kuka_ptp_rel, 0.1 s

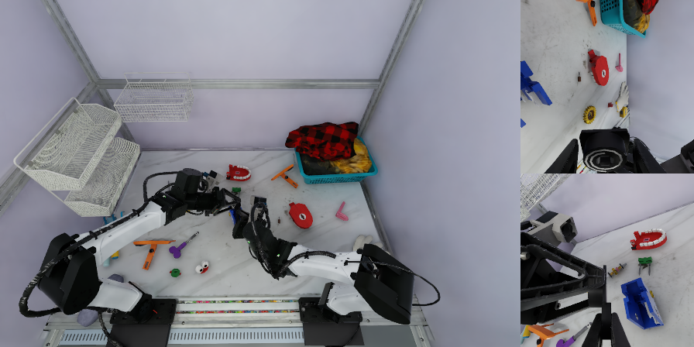R joints 61 77 35 24 31 42, 265 -6 195, 85 45 -28, 27 -82 -51, 8. L joints -30 84 58 -14 37 -53, 296 14 206, 23 -83 -50, -3 -52 85, 48. Camera -105 -70 883, 62 -1 -79, -1 -100 1

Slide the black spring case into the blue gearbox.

R: GRIP(0.0)
L: GRIP(48.3)
